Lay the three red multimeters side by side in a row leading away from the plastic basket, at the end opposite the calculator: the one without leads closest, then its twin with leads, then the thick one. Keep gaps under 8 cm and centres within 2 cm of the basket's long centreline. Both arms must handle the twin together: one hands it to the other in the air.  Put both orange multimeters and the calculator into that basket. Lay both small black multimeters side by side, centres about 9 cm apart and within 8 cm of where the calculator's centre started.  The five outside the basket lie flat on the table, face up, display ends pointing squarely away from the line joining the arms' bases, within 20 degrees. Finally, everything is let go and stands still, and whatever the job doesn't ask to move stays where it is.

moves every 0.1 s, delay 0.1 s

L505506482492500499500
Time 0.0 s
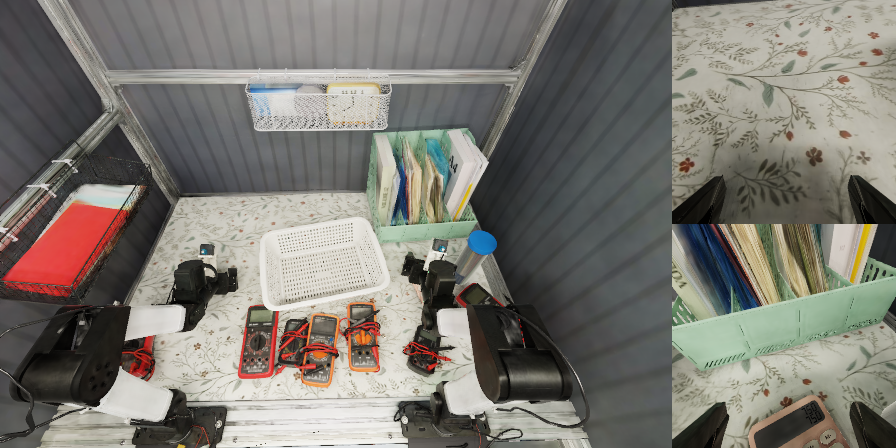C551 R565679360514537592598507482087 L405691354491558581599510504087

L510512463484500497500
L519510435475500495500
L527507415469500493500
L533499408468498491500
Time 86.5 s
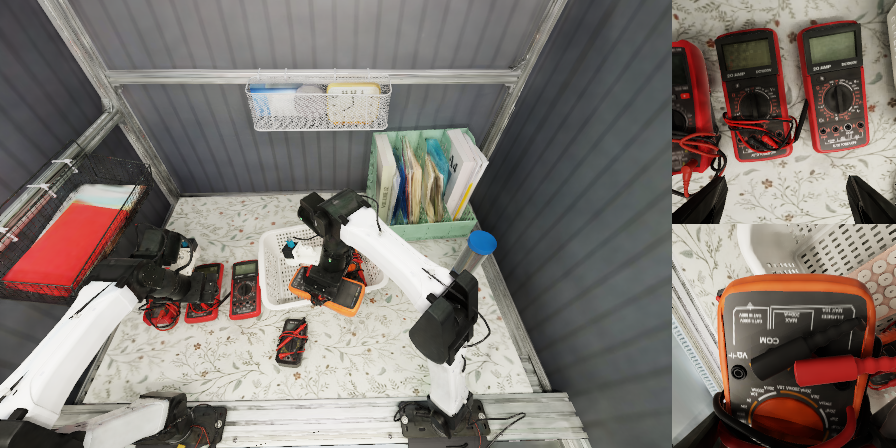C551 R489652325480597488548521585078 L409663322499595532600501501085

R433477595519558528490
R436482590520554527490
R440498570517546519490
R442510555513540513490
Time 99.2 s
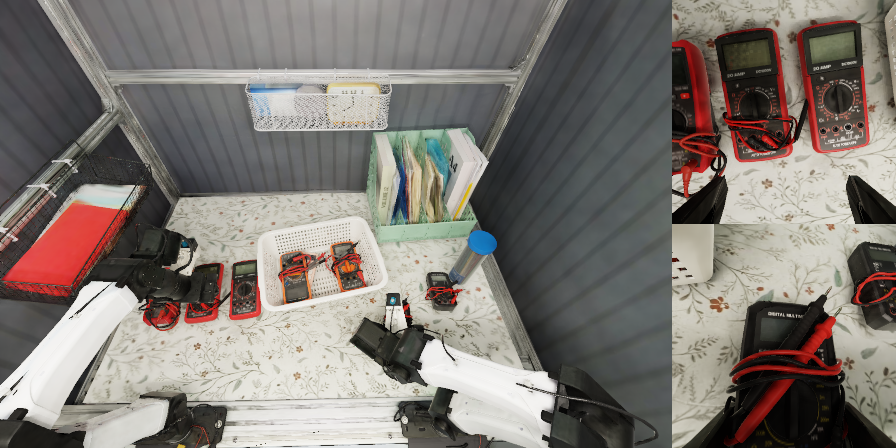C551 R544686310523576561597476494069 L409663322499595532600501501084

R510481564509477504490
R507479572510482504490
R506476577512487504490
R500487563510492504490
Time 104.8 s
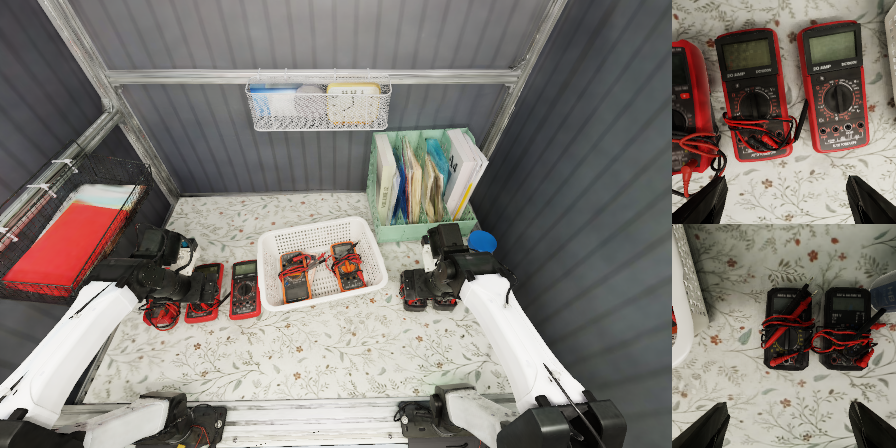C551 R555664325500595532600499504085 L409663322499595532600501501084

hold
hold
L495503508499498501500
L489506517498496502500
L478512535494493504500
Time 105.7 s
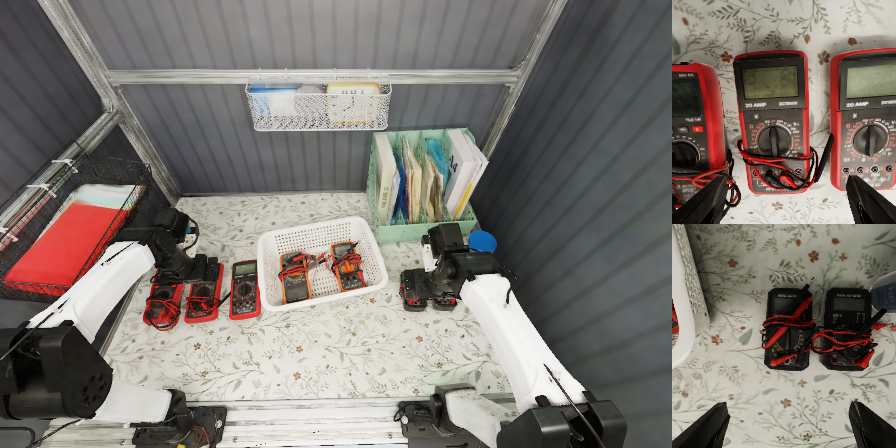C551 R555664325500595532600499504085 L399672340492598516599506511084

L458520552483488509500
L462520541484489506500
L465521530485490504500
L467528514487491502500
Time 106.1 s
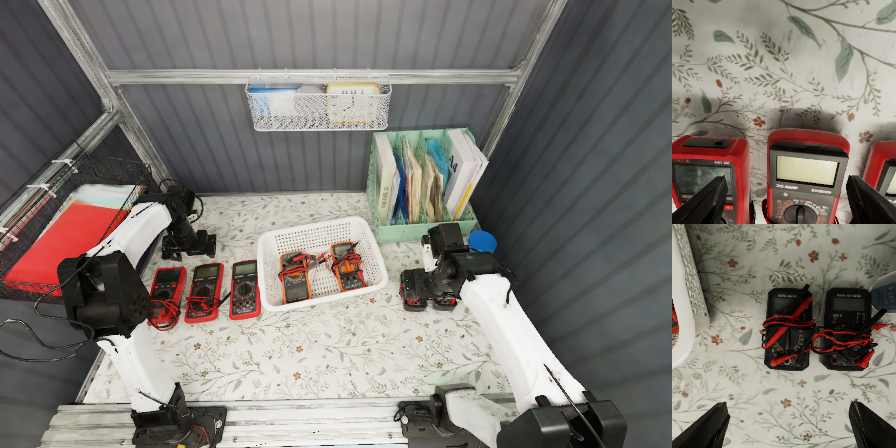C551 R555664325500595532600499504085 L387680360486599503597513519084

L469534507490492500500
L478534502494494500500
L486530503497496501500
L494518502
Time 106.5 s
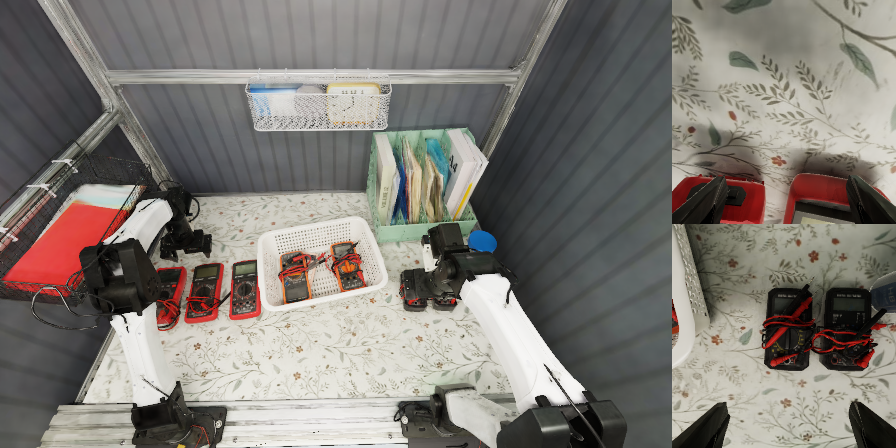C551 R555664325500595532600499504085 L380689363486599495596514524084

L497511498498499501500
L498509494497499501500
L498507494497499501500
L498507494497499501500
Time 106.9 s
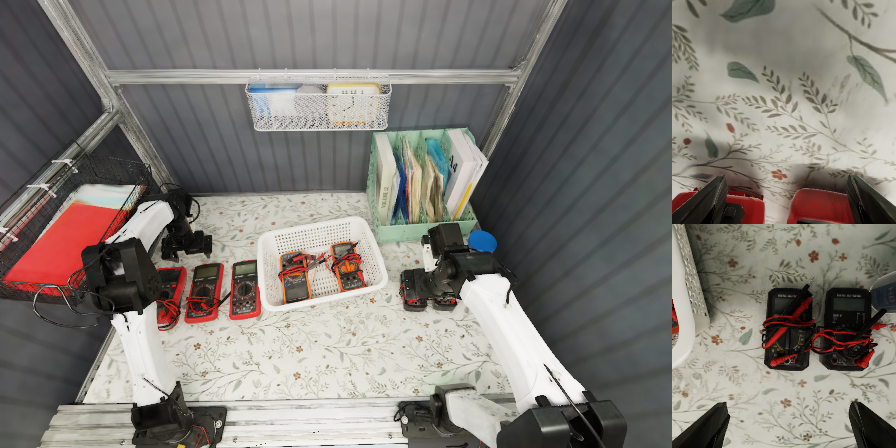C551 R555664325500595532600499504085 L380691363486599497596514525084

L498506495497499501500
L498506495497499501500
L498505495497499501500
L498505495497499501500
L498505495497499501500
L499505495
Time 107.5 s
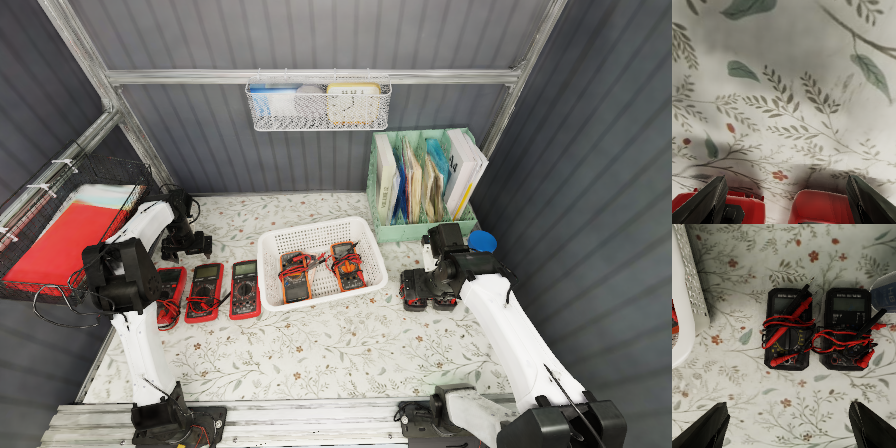C551 R555664325500595532600499504085 L379691363485599496596515525084

L499504496
L500502497
hold
hold
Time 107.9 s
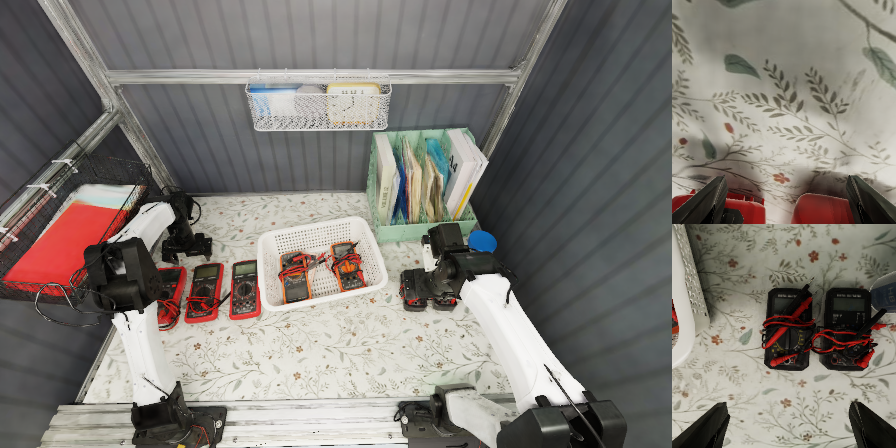C551 R555664325500595532600499504085 L379693362485599494596516525084

hold
hold
hold
L500499496
L501499492
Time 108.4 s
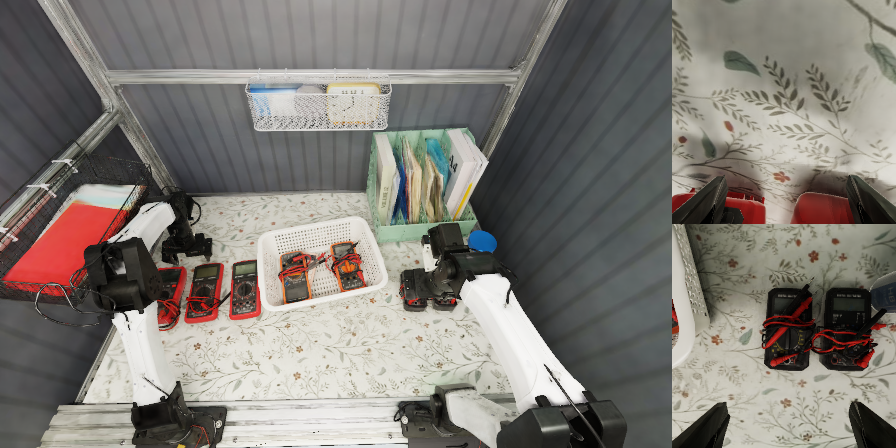C551 R555664325500595532600499504085 L379693362485599493596516525084

L502499484498500499500
L502494483498500499500
L503491477495499499500
L503492472492499498500
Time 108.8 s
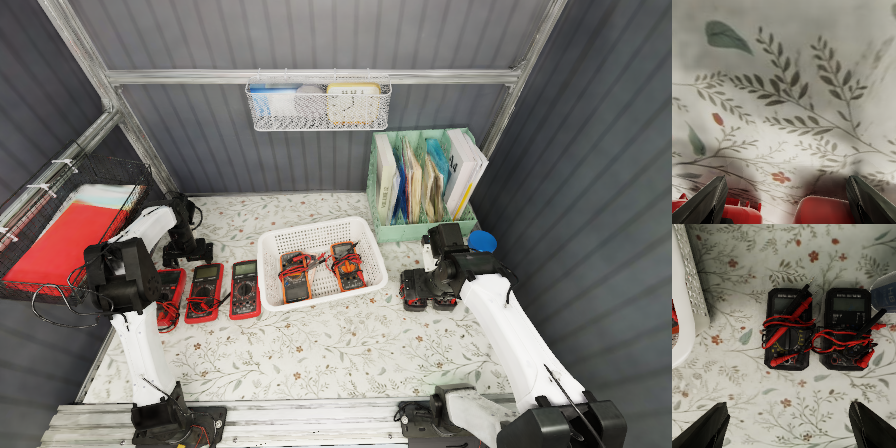C551 R555664325500595532600499504085 L380695358486598490596516524084

L504492468491500498500
L504492464489500498500
L504492464489500498500
L504492467491500498500
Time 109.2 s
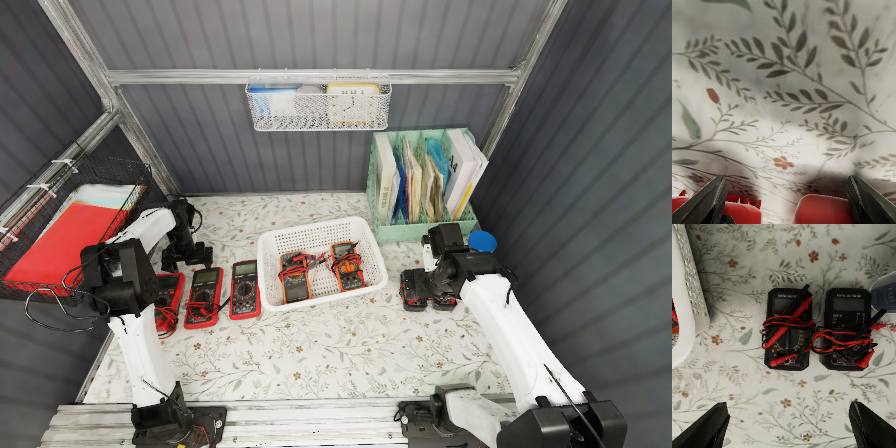C551 R555664325500595532600499504085 L381695353486598486596517524084

L503492473493500498500
L502492477494500498500
L501492483495500498500
L501492484495500498500
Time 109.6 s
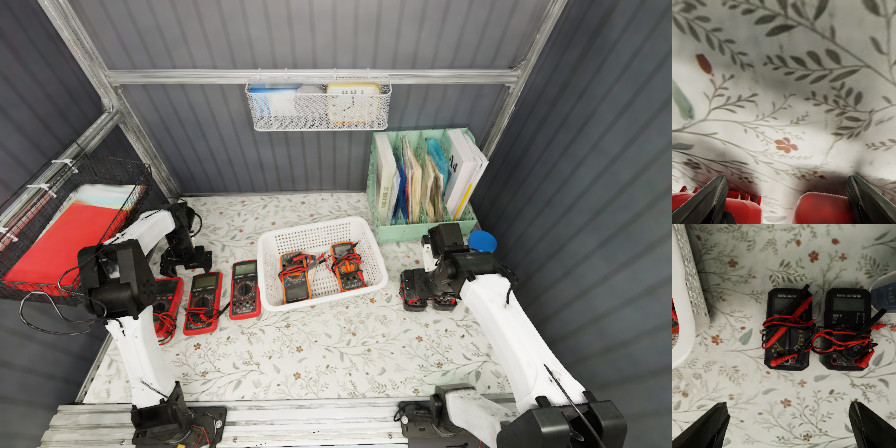C551 R555664325500595532600499504085 L381695350487598483596517524084

L501492485495500498500
L501492485495500498500
L501493486496500498500
L502493490
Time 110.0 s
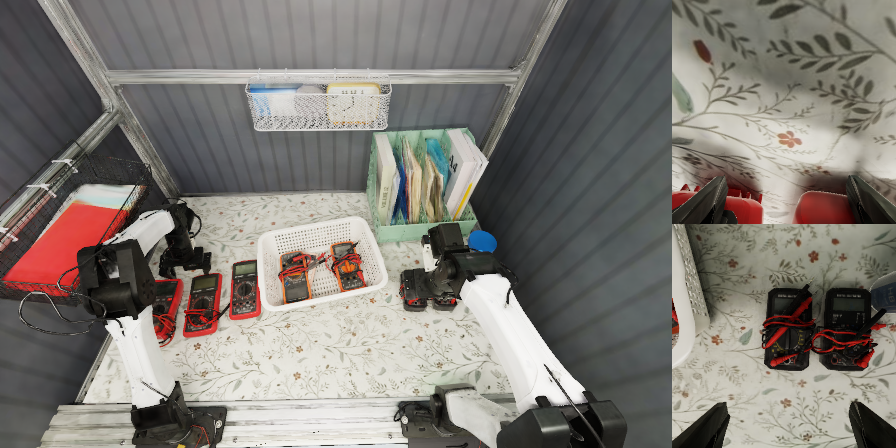C551 R555664325500595532600499504085 L381695347487597480596517524084

L502493496
L502495502
L501497504
L501499505
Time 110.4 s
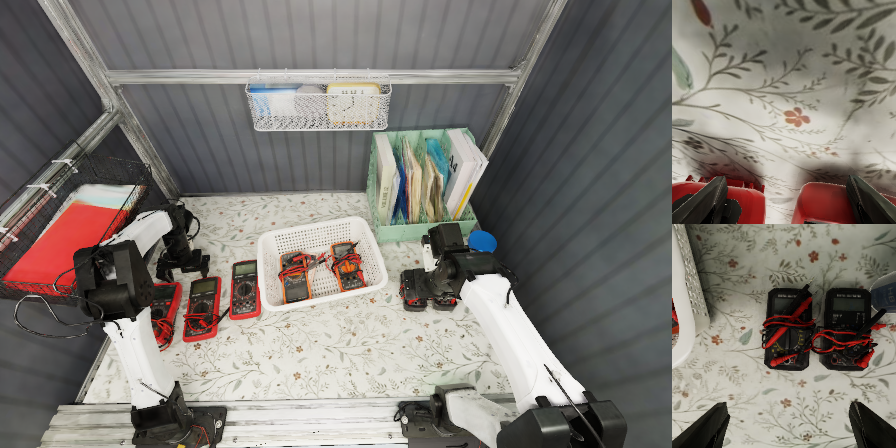C551 R555664325500595532600499504085 L381693345488597477596517523084

L501499505
L500499505
L500499505
L500499505
L500499505
L500499505
L500499504
L499499504
L499499504
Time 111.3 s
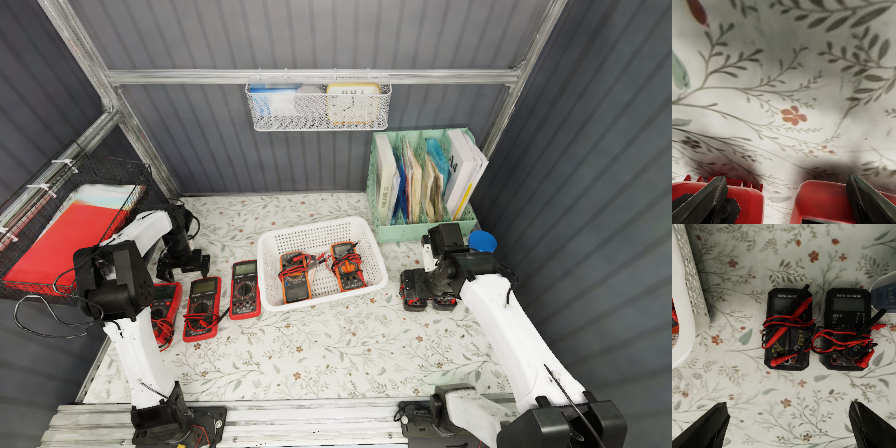C551 R555664325500595532600499504085 L382693346489597478596516523084

L499499504
L499500504
L499500503
L499500503
L499500503
L500492503499500501500
L500484503496500500500
L500472504499500501500
L501469500500500502500
L505480486504501503500
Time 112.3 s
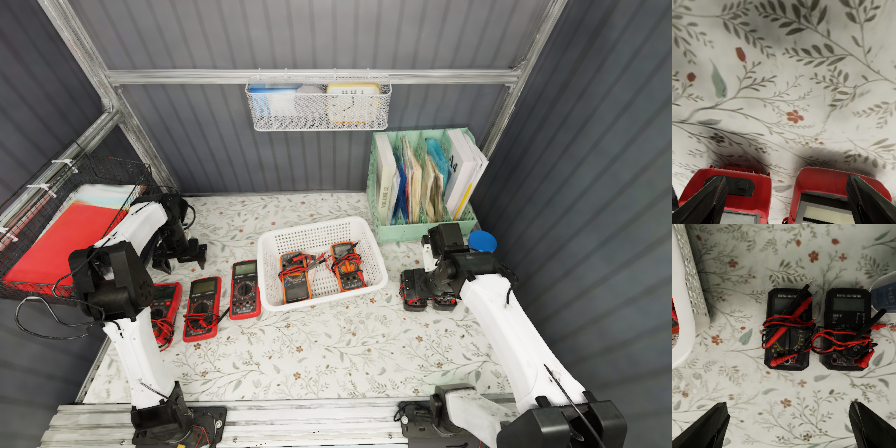C551 R555664325500595532600499504085 L381684351488598484596516524084

L508484478509502504500
L510486460515503505500
L508489453520505505500
L508495440520506505500
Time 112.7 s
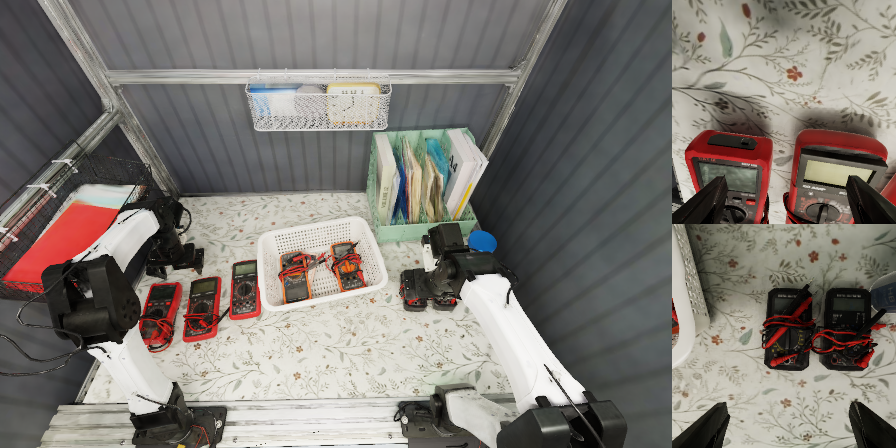C551 R555664325500595532600499504085 L385678336485599495596515523084

L508499435521507505500
L509505430519508503500
L510508426517509502500
L510514433515510499500
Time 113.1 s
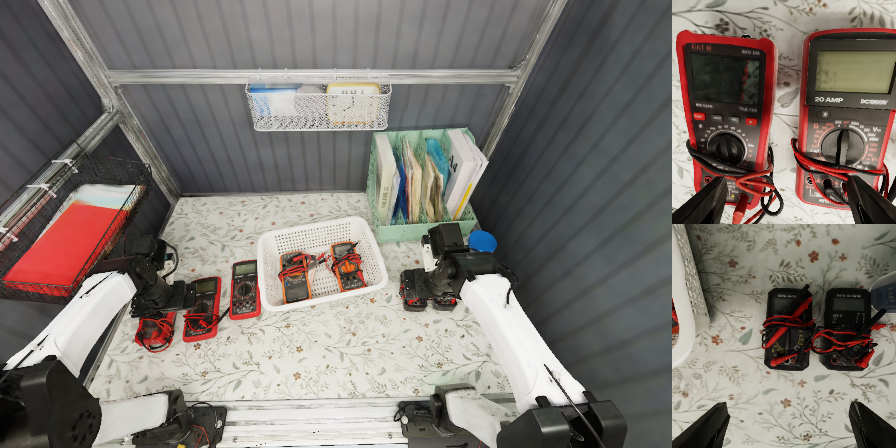C551 R555664325500595532600499504085 L389676309482597517597515519084

L512520440512512498500
L509529463510513497500
L507537479509514496500
L503538492505509497500
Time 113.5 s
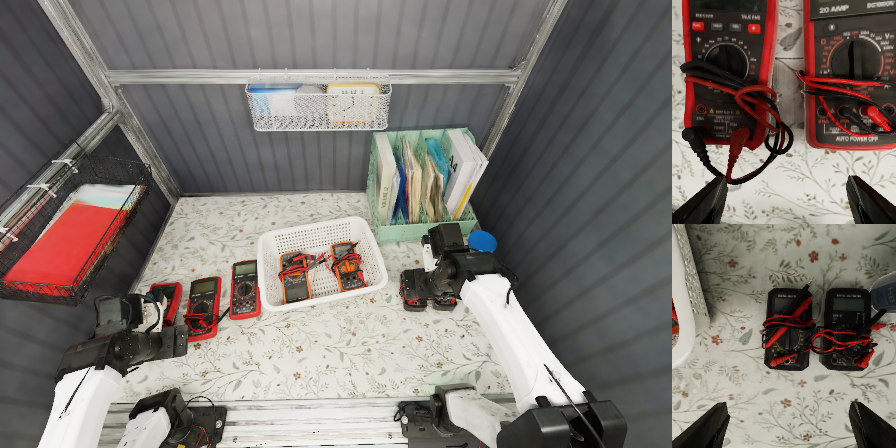C551 R555664325500595532600499504085 L391682293483592534598513515084

L500535500502504498500
L501521504501503499500
L501513504500502498500
L502508503
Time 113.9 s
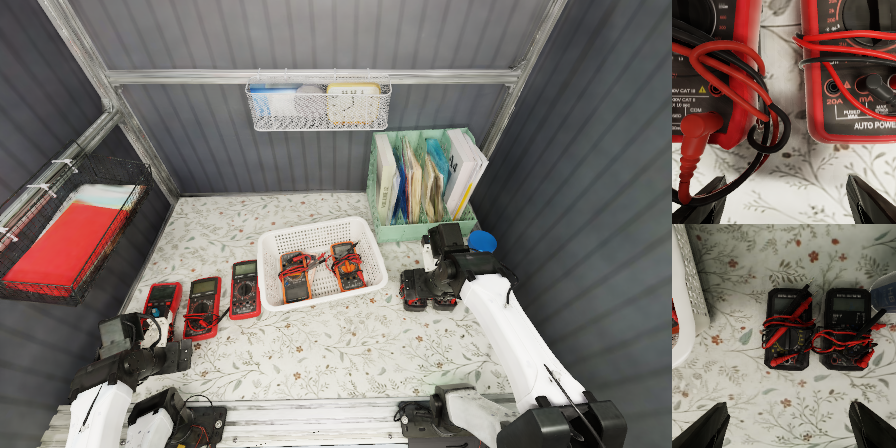C551 R555664325500595532600499504085 L391689291485592535599512512084

L502508502
L502508502
L501508501
L501508501
L501508501
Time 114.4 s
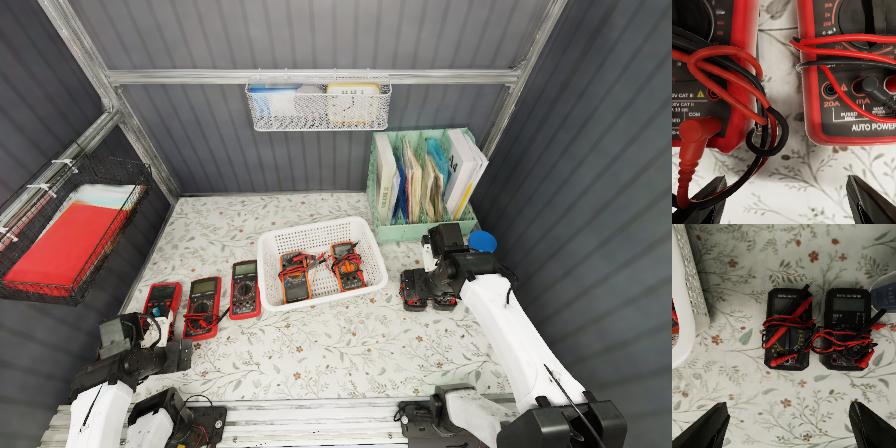C551 R555663325500595532600499504086 L391689291485592536599511511084

L501507501
L501504501
L500502501
hold
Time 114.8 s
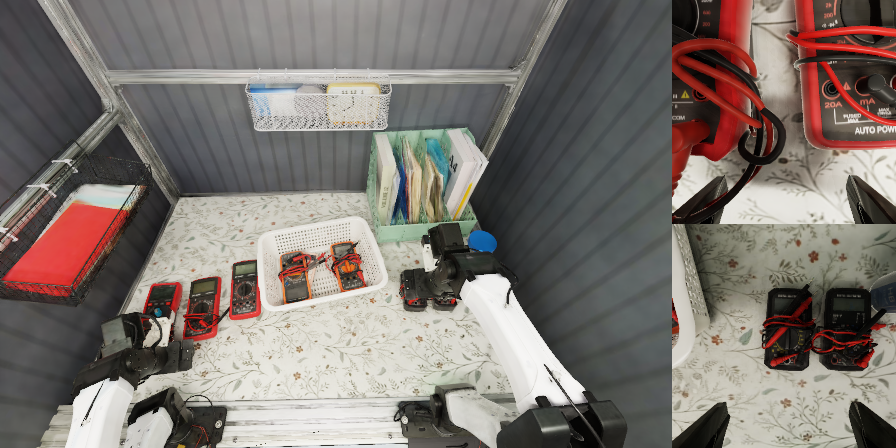C551 R555663325500595532600499504086 L391691291487593535599510511084

hold
hold
hold
L498501507
L496503515
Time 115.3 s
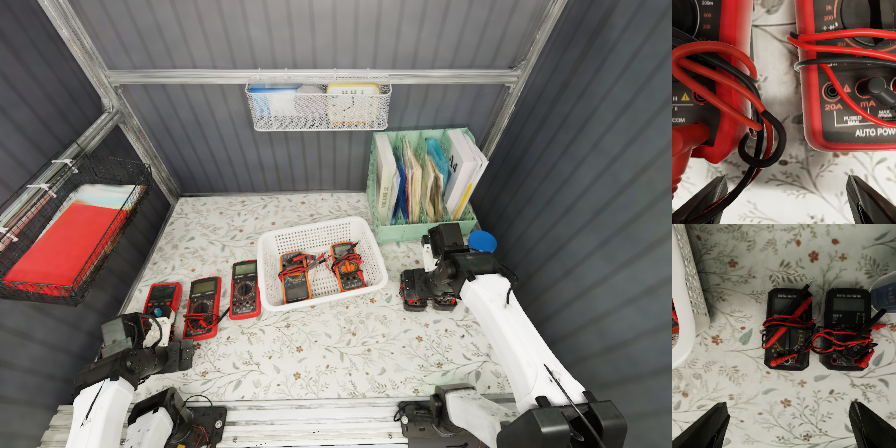C551 R555663325500595532600499504086 L391691292487593535599510511084

L495502521
L494499526502501501500
L493493530504501503500
L491489533506501503500
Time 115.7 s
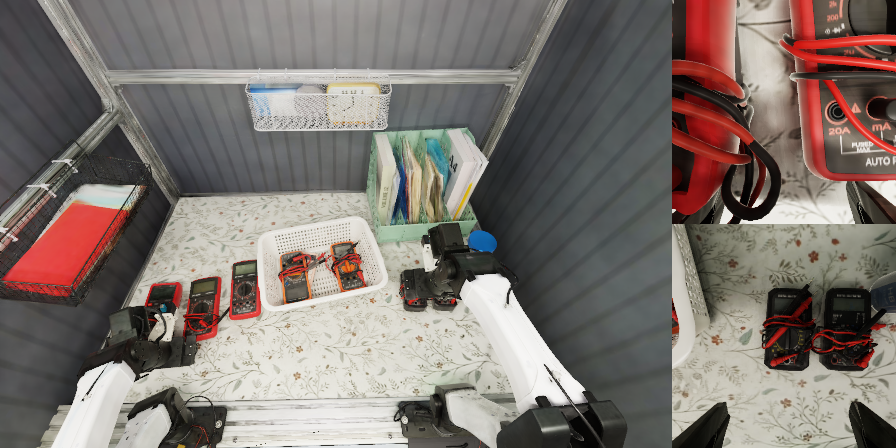C551 R555663325500595532600499504086 L391695295491595531599507508084

L490487534506501503500
L490487535507501504500
L491485532508501504500
L492485526509500504500
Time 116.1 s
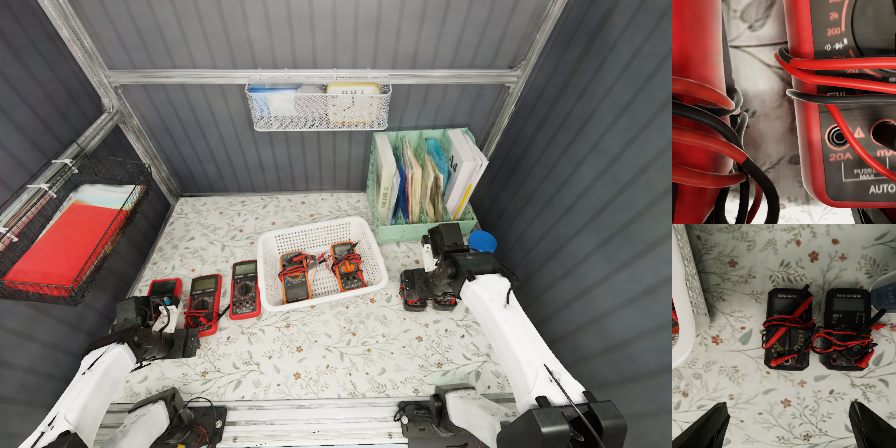C551 R555663325500595532600499504086 L391696300492596527600506505084

L492484521509499504500
L493485519508499504500
L493485518508499504500
L493486518507499504500
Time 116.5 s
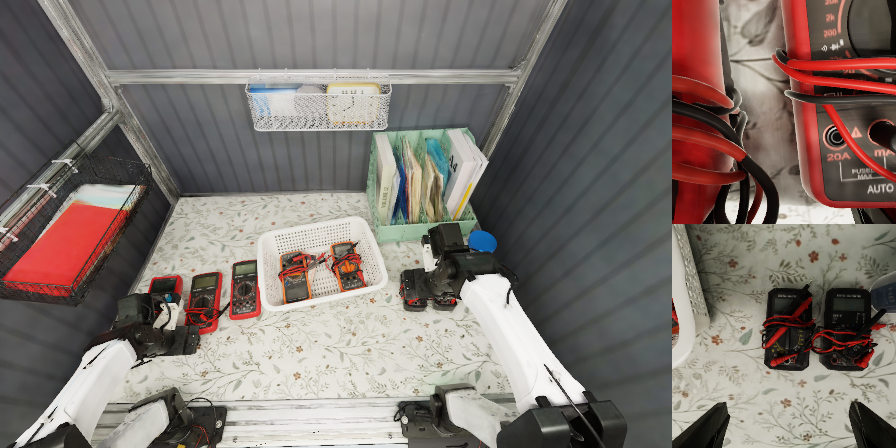C551 R555663325500595532600499504086 L390696301492595529600507505084

L493487517507499503500
L494490512505499503500
L497495506503499501500
L499499501
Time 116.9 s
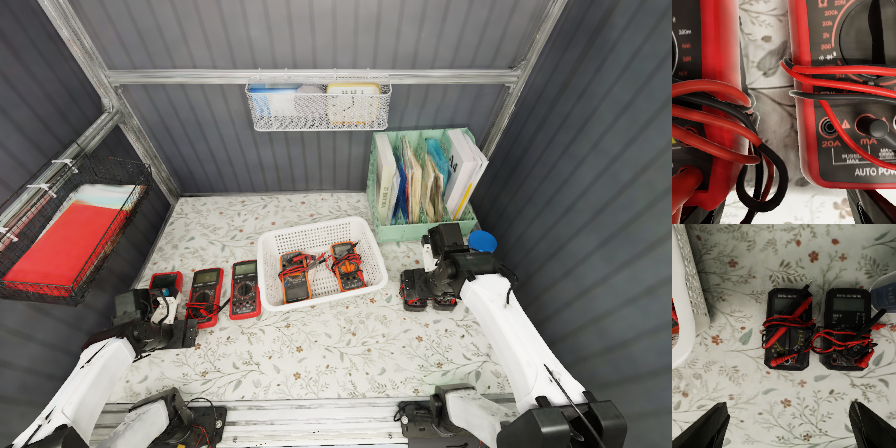C551 R555663325500595532600499504086 L389692305489593534599509506084

hold
hold
L505502483497500499500
L509504467494501498500
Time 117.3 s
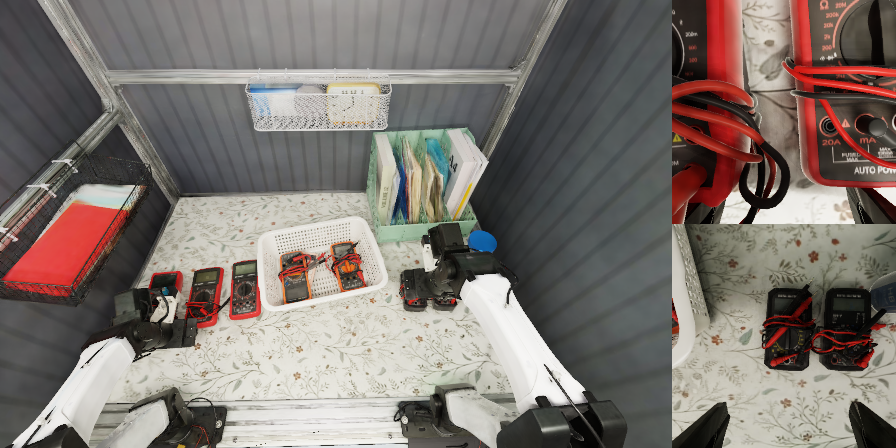C551 R555663325500595532600499504086 L389692305489593535599510507084

L512502458493501497500
L516507449489501495500
L519502458487501493500
L521493471488501492500
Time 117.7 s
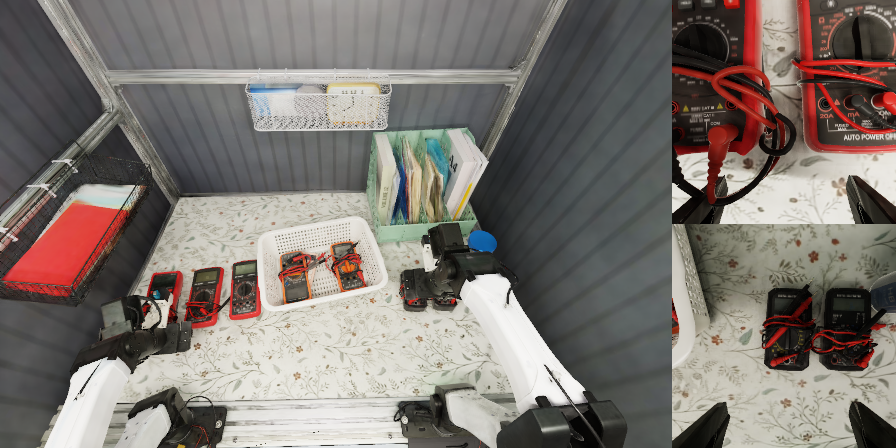C551 R555663325500595532600499504086 L389685300485590541599513509084

L527477486487502490500
L531464497487502489500
L530462503488502489500
L526467504489501491500
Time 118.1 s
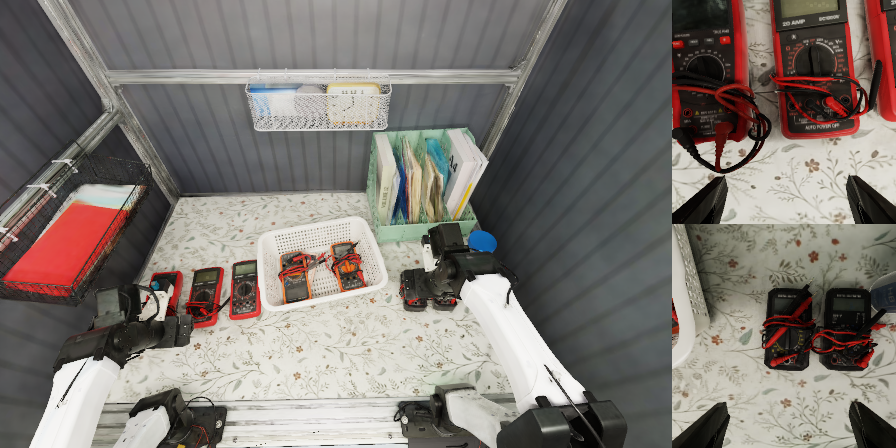C551 R555663325500595532600499504086 L396670305492590542600507503084

L519478501491501493500
L514486500493502495500
L509499492492501496500
L507506487491501497500
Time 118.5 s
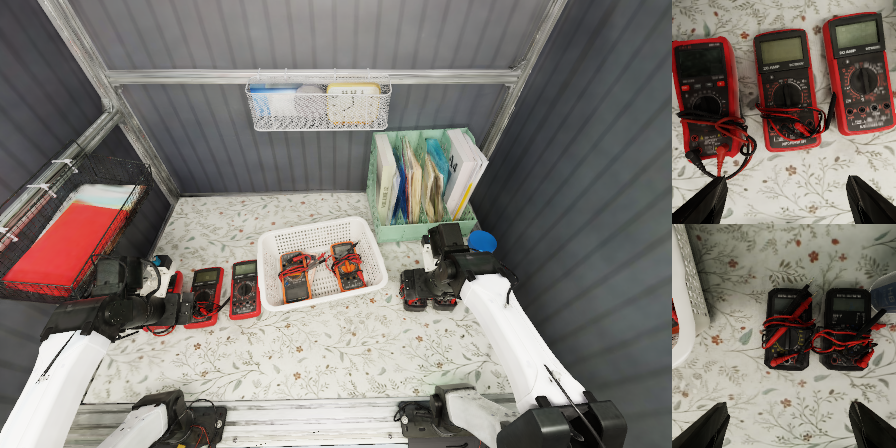C551 R555663325500595532600499504086 L399660311496590544600504502084

L506512484490501497500
L505513484490501497500
L505512485490500497500
L505512486490500497500
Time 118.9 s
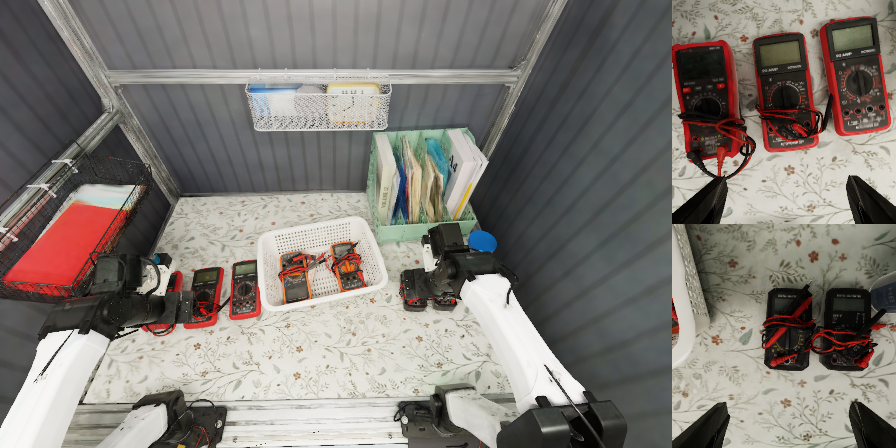C551 R555663325500595532600499504086 L400661311496591542600503501084

L504511487492500498500
L503507490495501499500
L502504494497501499500
L501503496
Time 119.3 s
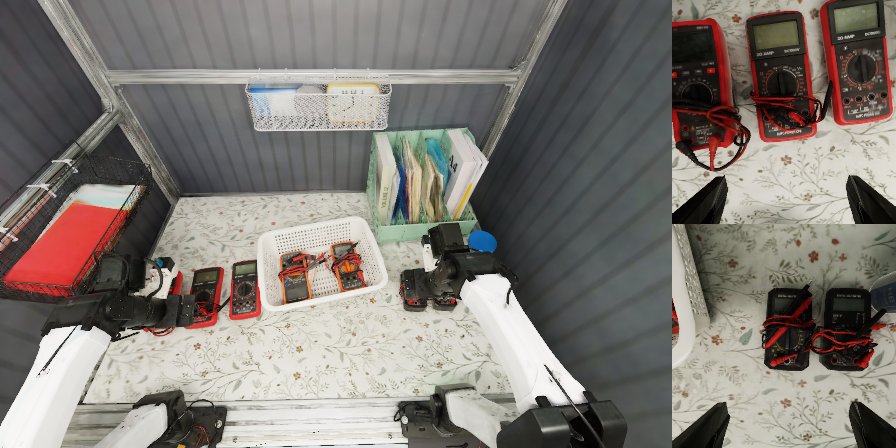C551 R555663325500595532600499504086 L401663308498593536600501501084

L501502498
hold
hold
hold
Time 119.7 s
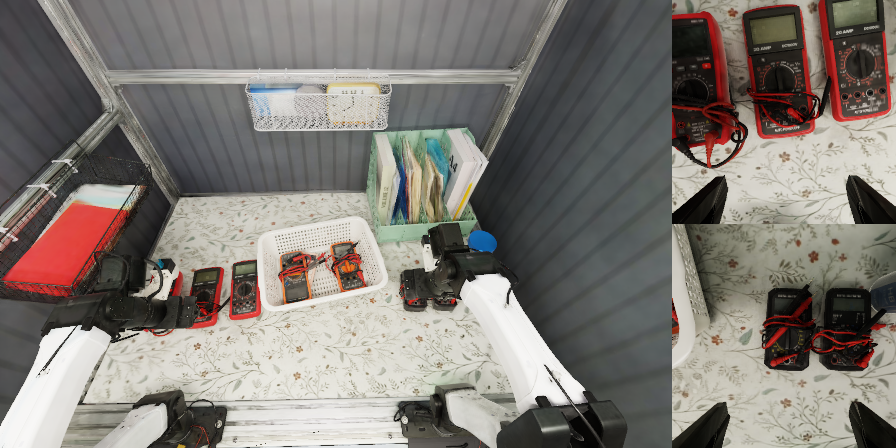C551 R555663326500595532600499504086 L401663307499594535600501501084

hold
hold
hold
hold
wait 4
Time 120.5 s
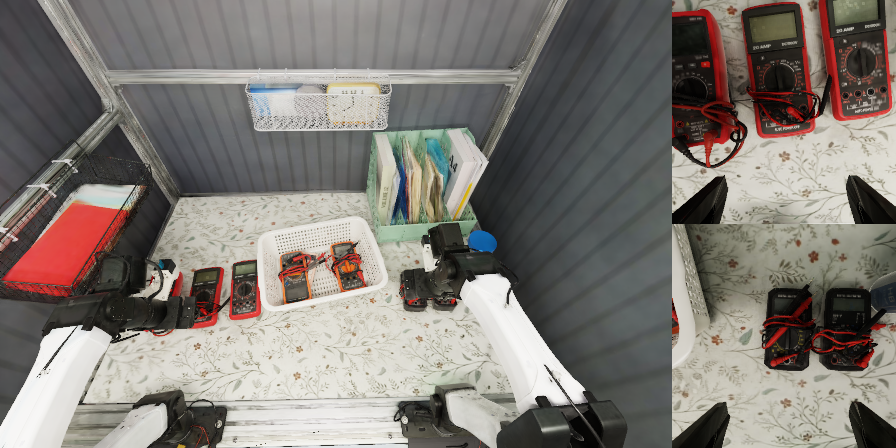C551 R555663326500595532600499504086 L401663307499594535600501501084

hold
hold
hold
hold
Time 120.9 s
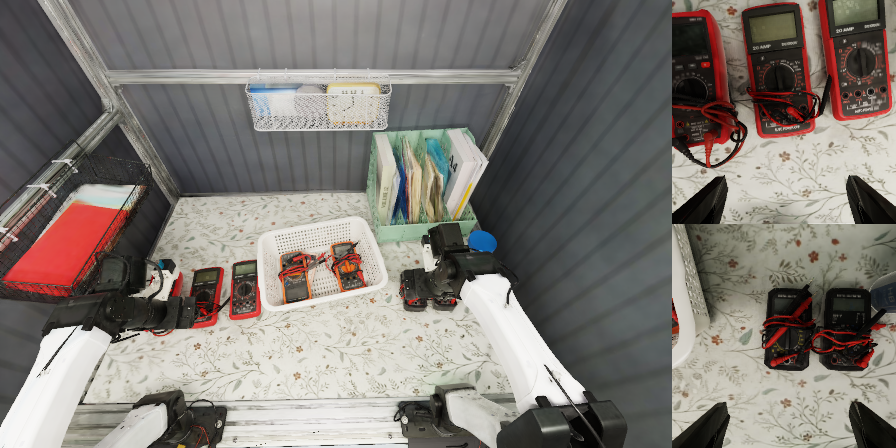C551 R555663326500595532600499504086 L401663307499594535600501501084

done
